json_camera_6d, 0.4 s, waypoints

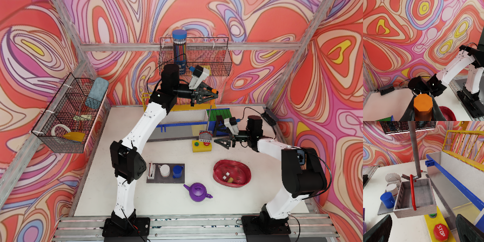R 177 70 852, -97 -3 25, 20 -70 69, 80. L 130 -102 654, 99 13 -10, -16 76 -63, 17. Camera 891, 0 -64 -77
{"right": {"position": [0.177, 0.070, 0.852], "rotation": [-0.152, -0.716, -0.682, 0.196, -0.698, 0.689], "gripper": 0.080}, "left": {"position": [0.130, -0.102, 0.654], "rotation": [0.002, -0.636, -0.772, -0.163, 0.761, -0.628], "gripper": 0.017}}

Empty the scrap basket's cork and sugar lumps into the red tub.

{"right": {"position": [0.183, 0.078, 0.857], "rotation": [-0.188, -0.754, -0.630, 0.378, -0.647, 0.662], "gripper": 0.080}, "left": {"position": [0.102, -0.133, 0.673], "rotation": [-0.081, -0.614, -0.785, -0.032, 0.789, -0.614], "gripper": 0.000}}
